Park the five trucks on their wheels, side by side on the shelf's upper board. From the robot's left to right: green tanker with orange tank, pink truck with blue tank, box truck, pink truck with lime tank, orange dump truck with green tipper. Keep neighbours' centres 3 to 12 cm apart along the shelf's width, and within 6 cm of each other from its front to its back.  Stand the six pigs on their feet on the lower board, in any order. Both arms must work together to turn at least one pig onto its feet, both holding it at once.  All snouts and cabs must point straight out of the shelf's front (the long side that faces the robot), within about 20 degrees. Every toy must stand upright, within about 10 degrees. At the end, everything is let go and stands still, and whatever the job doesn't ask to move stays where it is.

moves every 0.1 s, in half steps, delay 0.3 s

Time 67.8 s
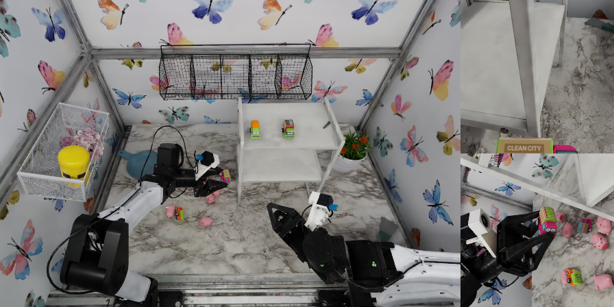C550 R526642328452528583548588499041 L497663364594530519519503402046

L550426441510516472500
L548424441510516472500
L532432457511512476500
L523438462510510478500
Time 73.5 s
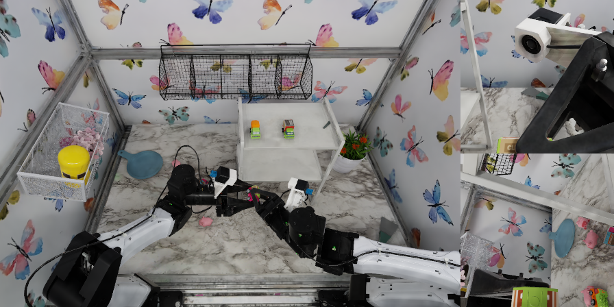C550 R516647343447518583539592505027 L515648340600503498498500400046

R498496499501500503495
R498496499499500502495
R500496500499500502495
R500496500499500502506
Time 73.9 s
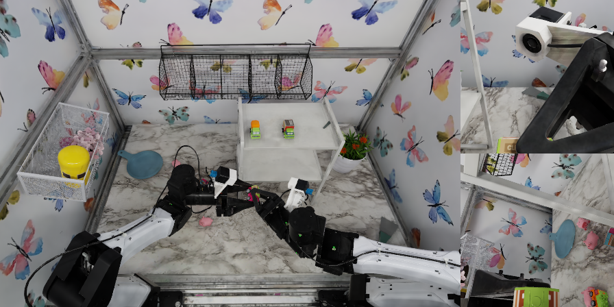C550 R516647343447518583539592505024 L515648340600503499499501400046

hold
hold
hold
L501500498498500499514
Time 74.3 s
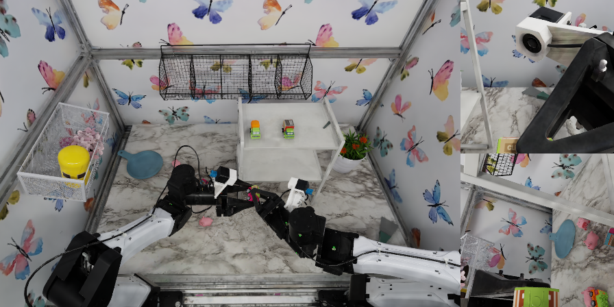C550 R516647343447518583538592505024 L515648340600503499499501400046

L501500498498500499511
L501500498500500500507
R503510499
R503514499
R503514499
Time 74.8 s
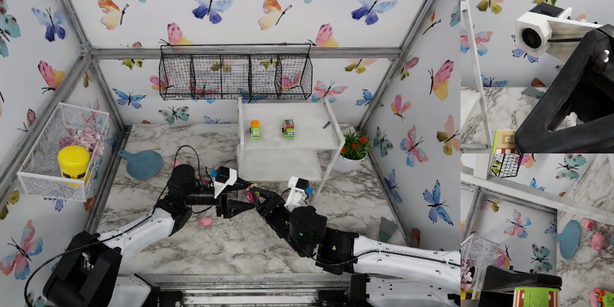C550 R515645343446516583536593506024 L515648340600503498498500400057

R503514499 L485500495500502500500
R503514499 L471502491499506502500
R511522496500500480500 L455506502501500503500
R519528496499502467500 L443506514502492501500
R526512505504502456500 L440516532503482503500
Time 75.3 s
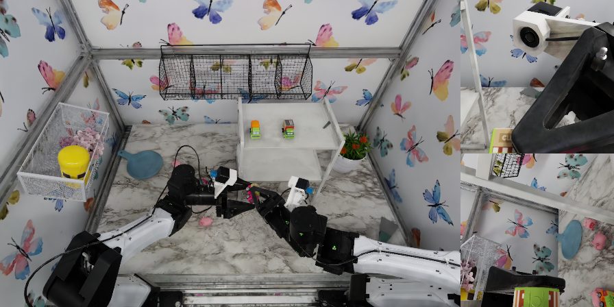C550 R515645343446516583536593506024 L515648340600503497497500400057

R529488517508504453500 L440526546503474503500
R523476517509504465500 L458522536503480503500
R525470527508506462500 L460530541502476505495
R529474533508506458500 L460534550501472507495
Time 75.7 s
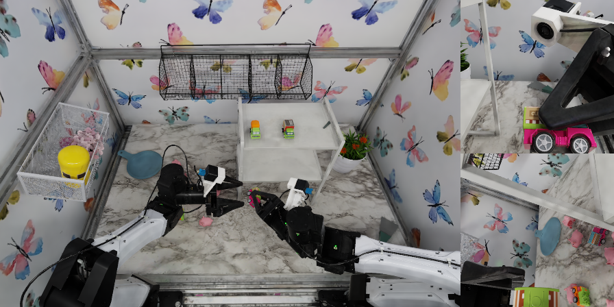C550 R517648343449525582551586505024 L506650345600504505505499400057

R527478534506506461500 L463534549501472507491
R528478536506506457500 L460546556499468508493
R529484537502504451500 L458554560498466510495
R525488533502504457500 L461548553498470510500
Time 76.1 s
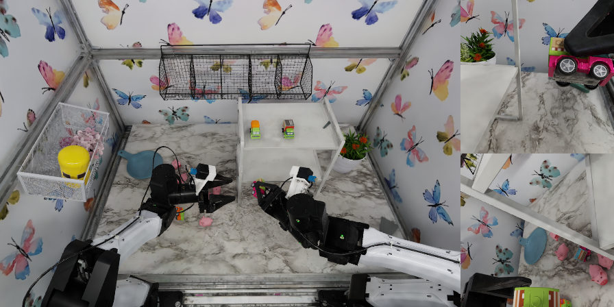C550 R520642347454528584560579507024 L501654349599506514514499401052

R530484531502502455500 L457548553500468511500
R535486531500502450500 L450550554500466511500
R532488527500502456500 L455548548498470510500
R535482529498500455500 L450550548498468510500
